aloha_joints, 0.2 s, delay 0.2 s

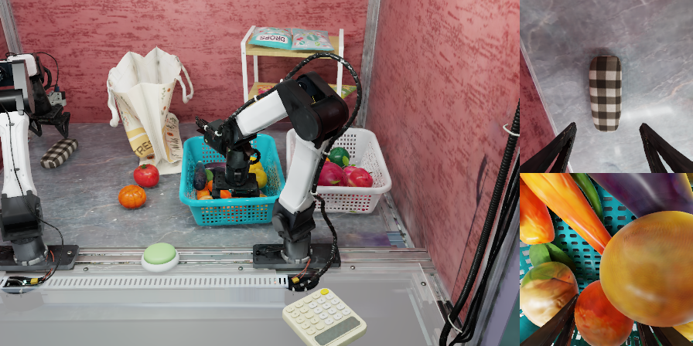R joints 43 76 39 -45 -1 39, 164 -155 40, 10 9 -99, 6 -99 -9, 72. L joints 15 132 120 -67 6 24, 484 411 95, 21 -5 -98, -18 -98 1, 85. Camera -861 -207 761, 86 -1 -52, -1 -100 0
[0.266, 2.296, 2.096, -1.166, 0.097, 0.426, 0.88, 0.752, 1.320, 0.681, -0.790, -0.019, 0.687, 0.74]

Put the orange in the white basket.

[0.266, 2.296, 2.096, -1.166, 0.097, 0.426, 0.88, 0.745, 1.343, 0.656, -0.744, -0.034, 0.693, 0.69]
